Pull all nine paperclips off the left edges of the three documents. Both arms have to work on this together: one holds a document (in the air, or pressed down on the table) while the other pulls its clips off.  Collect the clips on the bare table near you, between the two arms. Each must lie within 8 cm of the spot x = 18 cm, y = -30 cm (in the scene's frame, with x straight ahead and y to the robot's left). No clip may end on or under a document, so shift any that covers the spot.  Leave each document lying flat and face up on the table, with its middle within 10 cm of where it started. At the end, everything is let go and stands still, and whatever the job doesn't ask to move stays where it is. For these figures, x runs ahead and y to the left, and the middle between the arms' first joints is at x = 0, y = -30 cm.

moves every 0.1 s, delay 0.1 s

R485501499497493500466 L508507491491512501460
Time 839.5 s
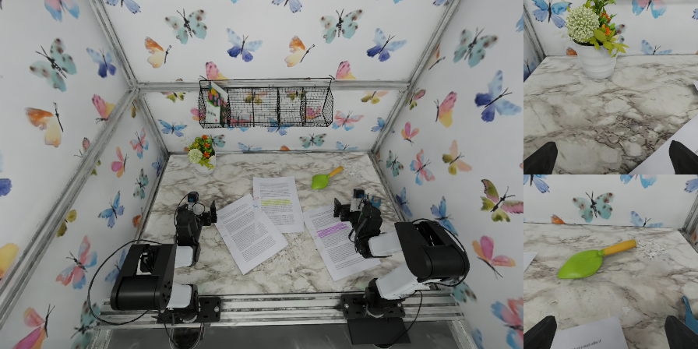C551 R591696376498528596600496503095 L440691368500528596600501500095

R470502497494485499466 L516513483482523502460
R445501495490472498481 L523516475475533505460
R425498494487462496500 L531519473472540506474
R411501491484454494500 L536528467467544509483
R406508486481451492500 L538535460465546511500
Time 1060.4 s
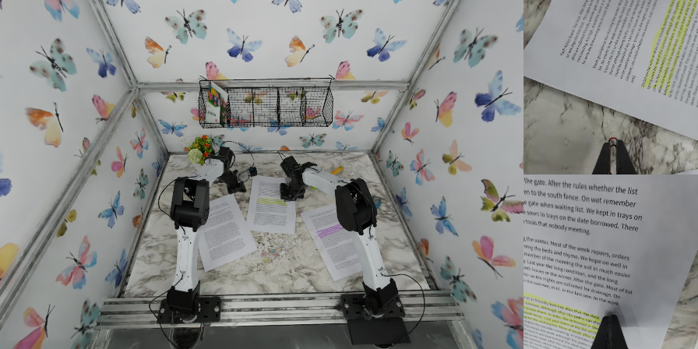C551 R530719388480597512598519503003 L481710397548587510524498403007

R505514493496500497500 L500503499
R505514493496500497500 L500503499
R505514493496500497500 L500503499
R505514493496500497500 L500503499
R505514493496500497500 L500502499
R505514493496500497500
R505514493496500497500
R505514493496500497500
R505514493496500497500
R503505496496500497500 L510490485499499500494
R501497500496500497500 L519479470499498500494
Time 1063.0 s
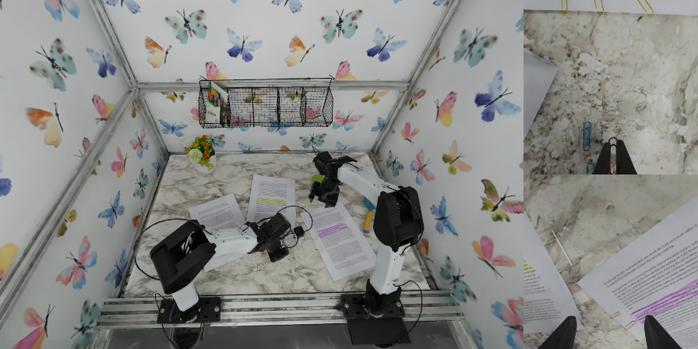C551 R568699367494600504589507456060 L524713328547587513533496406007

R576491457495529494500 L504515507503496501494
R559496466495522495500 L503508508503497501514
R545503471495516496500 L503507507503497501514
R526511479496508497500 L501508506503497502512
R515516484497503498500 L501508506502497502500
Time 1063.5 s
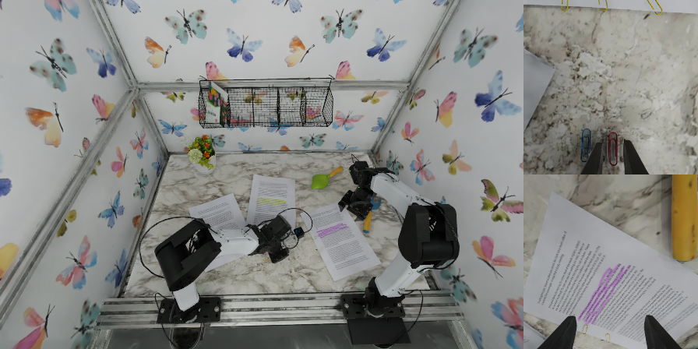C551 R591701356498600499572501431060 L525714329547587514535497406020

R509516492 L500508505502498502500
R506515497 L500505503
R506516499 L501501502
R505518498
R505513497
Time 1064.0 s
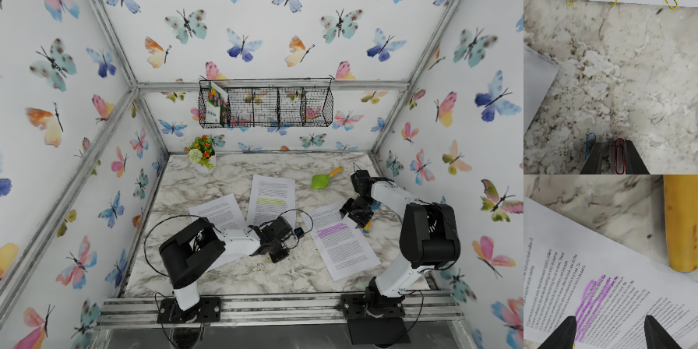C551 R592709354498600501571502430060 L525716330546587517536499407020

R504507497497499498500
R504502497497499498500
R503501496497499498500
R503500495496499498500
R503500494496499498500
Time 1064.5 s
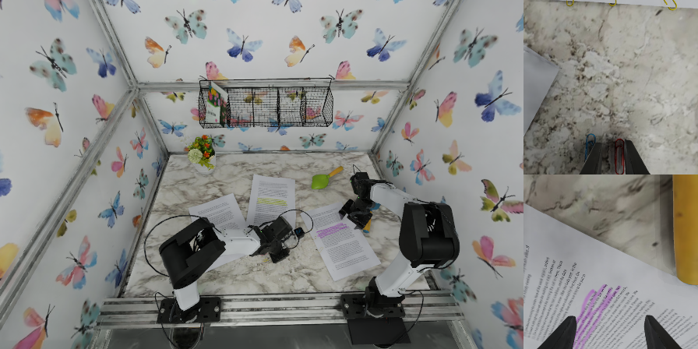C551 R593711355499600502571503430060 L525716330546587517536499407020

R503500494496500498500
R502499496497500499500
R502498497
R501498499
hold
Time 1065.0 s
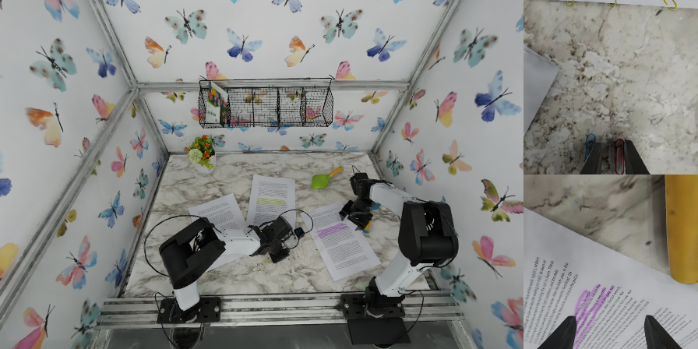C551 R593711353500600499572499430060 L525716330546587517536499407020

hold
hold
hold
L506486502
L512473505
L535469513500501500510
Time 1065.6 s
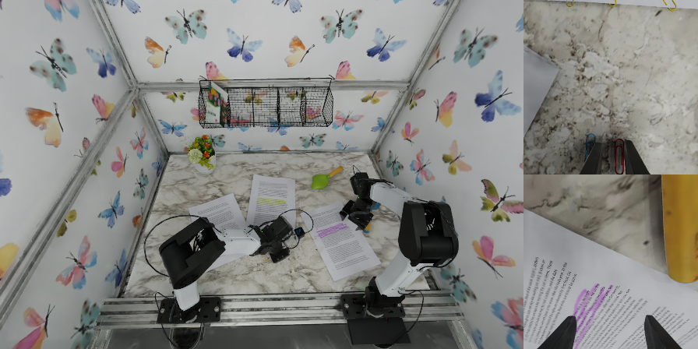C551 R593711353500600499571499430060 L526714330546587517536499407020

L552473519500502500510
L559488520498503502505
L554502517497503505500
L538507511496502506500
L526505507497501505500
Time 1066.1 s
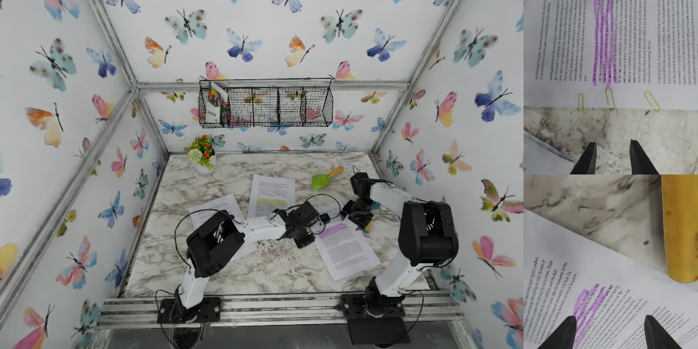C551 R593711353500600499571499430060 L552706341549586516532500405030

L510503502497501504500
L501503499498500503500
L496504498498500503500
L496503498
L497503499
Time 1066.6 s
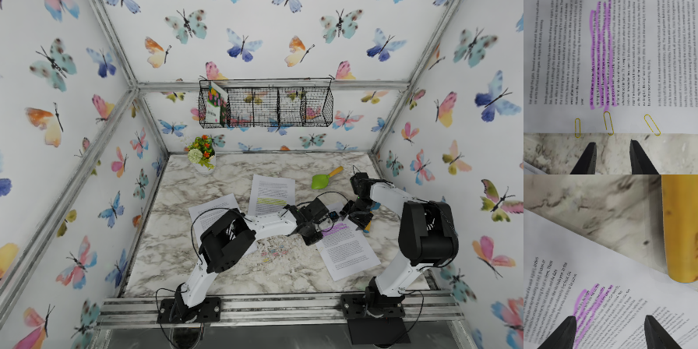C551 R593711353500600499571499430060 L555706341547587515531499405030

L498502500
L499502500
hold
hold
hold
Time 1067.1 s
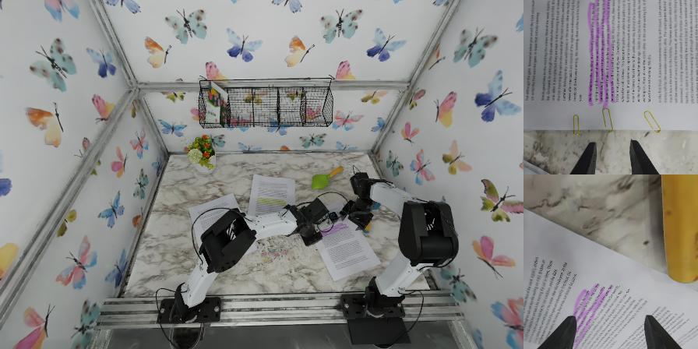C551 R593711353500600499571499430060 L554707341546588514531499405030

hold
R500512500 L503503503500493500500
R501524499 L506507505500487500500
R501529495 L508510506500481500500
R501528491 L510511507501479499500
R500522492 L510510508501483498500
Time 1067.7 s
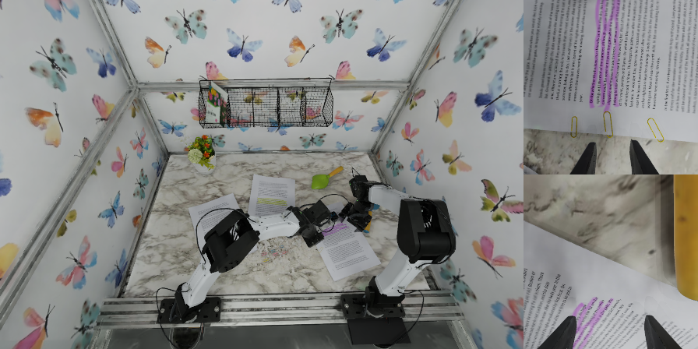C551 R594717352500600498571498430060 L556711341542589518543498410030

R500519493 L510509510502489497500
R500515494 L507509510502493497500
R500511494 L506510508502496497500
R500511494 L505508506502497498500
R500511494 L504508504502498498500
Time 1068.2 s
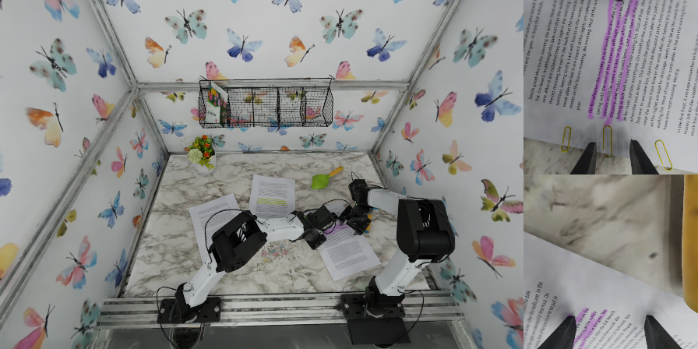C551 R594719352500600499571499430060 L558715343541589522550498413030

R500511494 L501508503502498498500
R500511494 L499509502502498498500
R500511494 L498509502
R500510494 L497508501
R500511494 L498505502
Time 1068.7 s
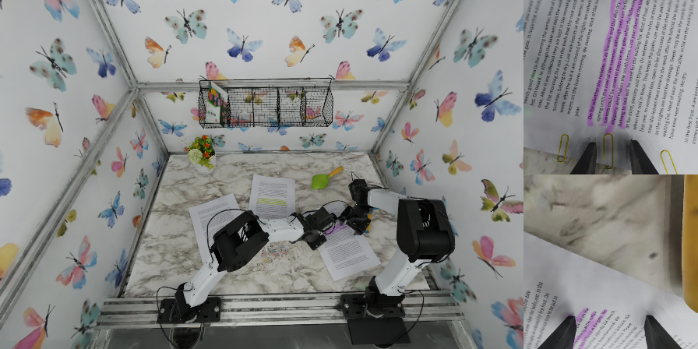C551 R594719352500600499571499430060 L558717343542588523551498414030

R500511494 L497505501
R500511494 L496506500
R500511494 L496506500
R500511494 L497505500
R500511494 L496505500
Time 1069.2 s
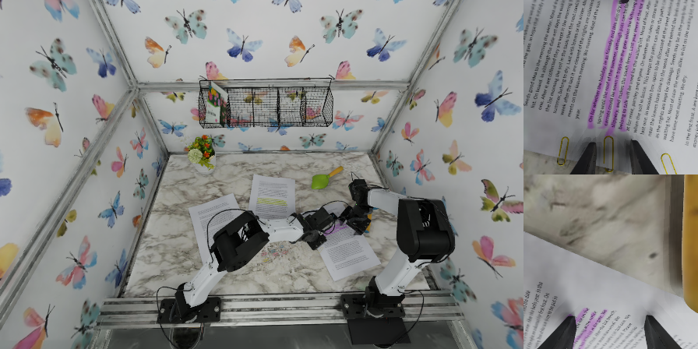C551 R594719352500600499571500430060 L558717343543587524551498414030

R500511494 L496504500
R500511494 L496504500
R500511494 L496504500
R500511494 L496504500
R500511494 L496504500
R500511492 L495504501
R500512490 L494504503
R500512490 L494504503500500502470
R500512490 L495504501500500502470
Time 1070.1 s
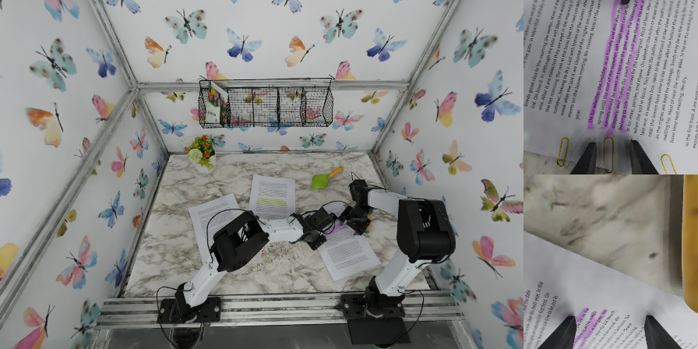C551 R594719352500600501571500430060 L559717344544587525552498414012

R500512490 L494505500499500502488
R500512490 L496505497498501502495
R500512490 L496505497498501502495
R500512490 L496505497498501502495
R500512490 L497498496
R500512490 L498492496
R500512490 L493491495
R500512490 L487492494
R500512490 L480492492
R500512490 L473491491
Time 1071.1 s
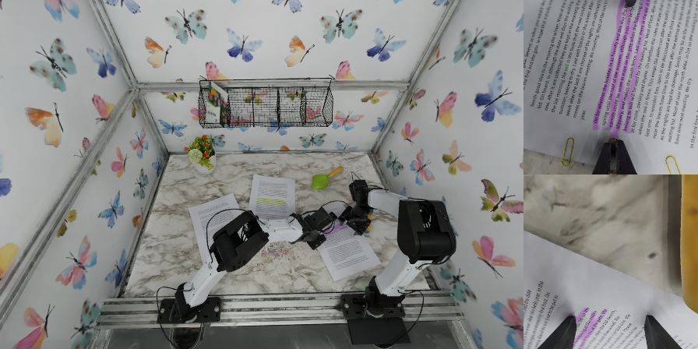C551 R594719352500600501571500430060 L558717344544586526552499415007

R500512490 L470486491499501503494
R500512490 L469481491498501504494
R500512490 L479477495
R500512490 L489471497
R500512490 L496471499502502497494
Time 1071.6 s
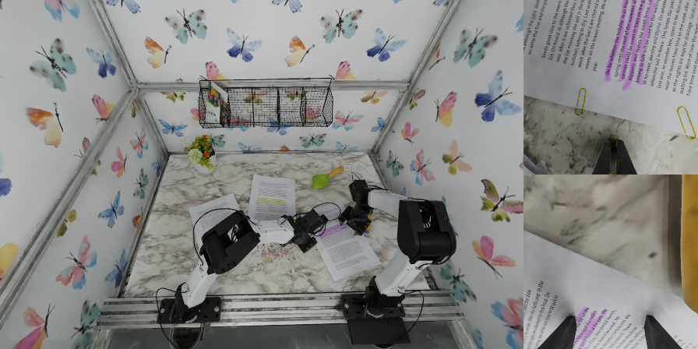C551 R594719352500600501571500430060 L547717341538590523553499415007

R500512490 L502472501502502496494
R500512490 L504474502502502495494
R500512490 L506476503502501495494
R500512490 L507475503503501495494
R500512490 L507475503503501495494
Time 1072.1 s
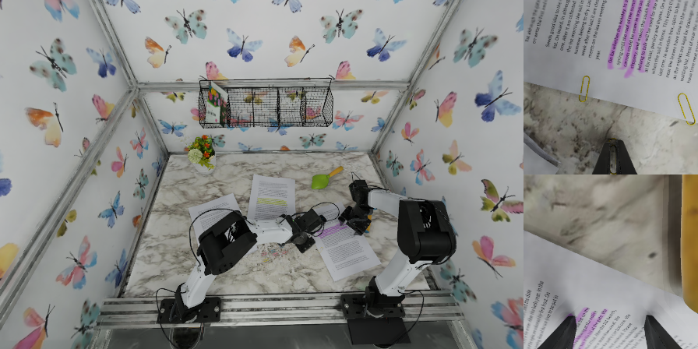C551 R594719352500600501571500430060 L546716340537590523553500415007

R500512490 L507477503503501495494
R500512490 L506482503502501496494
R500512490 L505490502
R500512490 L503496502
R500512490 L502499501
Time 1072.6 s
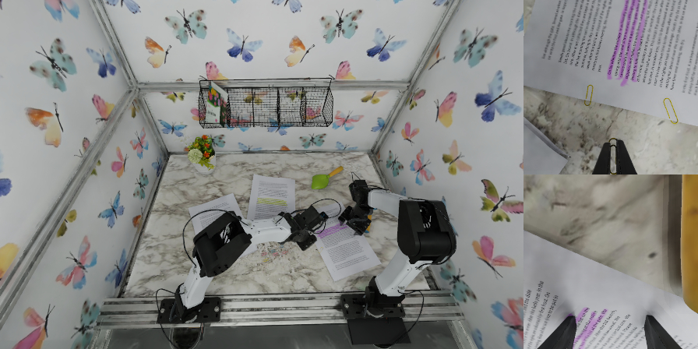C551 R594719352500600501571500430060 L547710341541588524552499414007

R500512490
R500512490
R500512490
R500512490
R500512490 L500502500
R500512490 L500502500
R500512490 L500502500
R500512490 L500502500
R500512490 L500502500
R500512490 L488494491500503500494
R500512490 L477486481500506500494
R500512490 L460487467500510500494
R500512490 L452487459500513499494
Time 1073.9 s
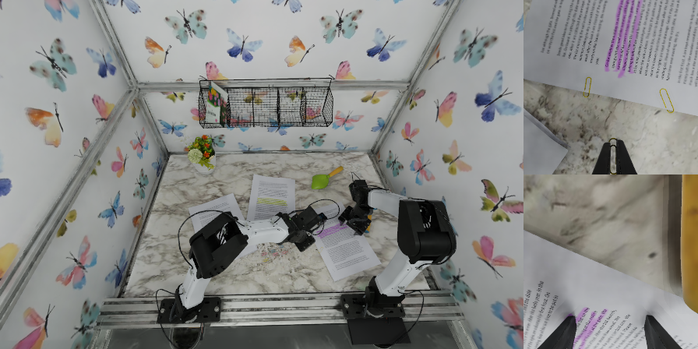C551 R594719352500600501571500430060 L542707336542588522548499412007

R500512490 L457501462500513499494
R500512490 L468513468501512499494
R500512490 L483523479501508498494
R500512490 L490526485501505498494
R500512490 L498521493502503497494
